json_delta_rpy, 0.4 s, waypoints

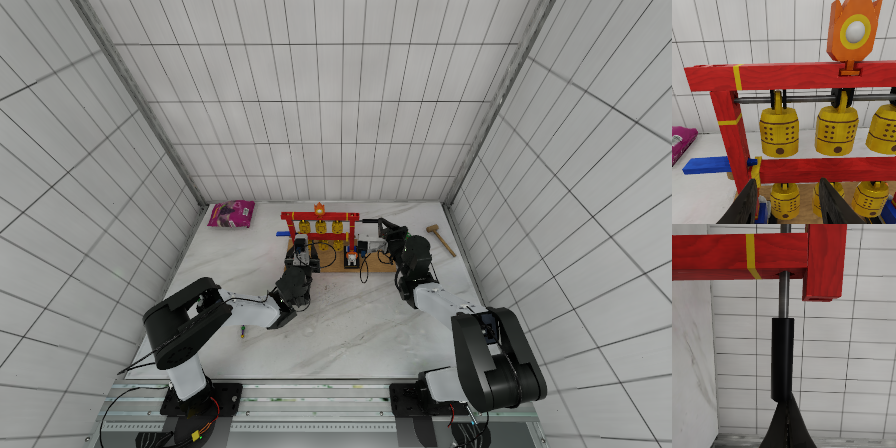R 437 -202 230, 95 32 0, 0 1 100, 0. L 391 40 175, 100 -3 1, -3 -100 -1, 47. Camera -47 -62 794, 64 1 -77, 0 -100 -1

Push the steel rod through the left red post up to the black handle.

{"right": {"position": {"x": 3.7, "y": 8.3, "z": -1.1}, "rotation": {"roll": -0.3, "pitch": 0.2, "yaw": -0.1}}, "left": {"rotation": {"roll": 0.2, "pitch": 0.0, "yaw": 0.4}, "grip": 0.50}}
